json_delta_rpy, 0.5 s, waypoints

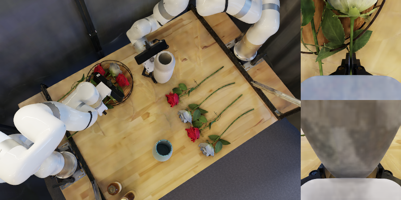R 106 -84 23, -96 -2 -27, -2 100 0, 76. L 131 270 52, 0 0 -100, -96 -27 0, 3. Camera -252 230 1258, 23 -15 -96, -55 -84 0

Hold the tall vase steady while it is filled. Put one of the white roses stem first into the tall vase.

{"right": {"position": {"x": 0.1, "y": -0.6, "z": -0.4}, "rotation": {"roll": -0.1, "pitch": 0.0, "yaw": 0.0}, "grip": 0.75}, "left": {"position": {"x": 9.5, "y": -0.3, "z": 20.3}, "rotation": {"roll": 0.2, "pitch": 0.4, "yaw": 0.0}, "grip": 0.00}}
